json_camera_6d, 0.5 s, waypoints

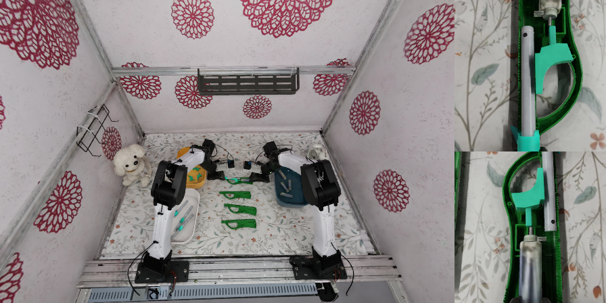R 124 143 992, -62 52 59, 1 -74 67, 14. L -23 136 1007, 53 56 64, -1 76 -65, 12. Camera 880, 0 -64 -77
{"right": {"position": [0.124, 0.143, 0.992], "rotation": [-0.785, -0.421, -0.454, 0.009, -0.741, 0.671], "gripper": 0.014}, "left": {"position": [-0.023, 0.136, 1.007], "rotation": [0.850, -0.333, -0.407, -0.013, 0.760, -0.649], "gripper": 0.012}}

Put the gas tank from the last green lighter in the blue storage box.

{"right": {"position": [0.129, 0.119, 0.971], "rotation": [-0.776, -0.413, -0.477, 0.010, -0.763, 0.646], "gripper": 0.000}, "left": {"position": [-0.023, 0.136, 1.007], "rotation": [0.853, -0.331, -0.405, -0.013, 0.761, -0.649], "gripper": 0.007}}
